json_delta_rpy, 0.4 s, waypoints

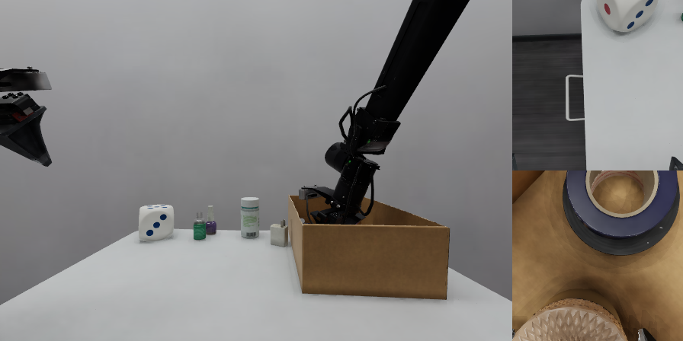R 438 -172 24, 29 25 -92, 66 -75 0, 62. L 258 333 205, 70 -6 -71, -8 -100 0, 78. Camera -37 -12 194, 100 1 -3, 1 -100 -1

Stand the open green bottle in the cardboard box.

{"right": {"position": {"x": -0.2, "y": 11.0, "z": 91.7}, "rotation": {"roll": 0.0, "pitch": -0.4, "yaw": -0.4}, "grip": 0.75}, "left": {"position": {"x": 0.0, "y": -0.2, "z": 0.2}, "rotation": {"roll": 0.0, "pitch": 0.0, "yaw": 0.1}, "grip": 0.95}}
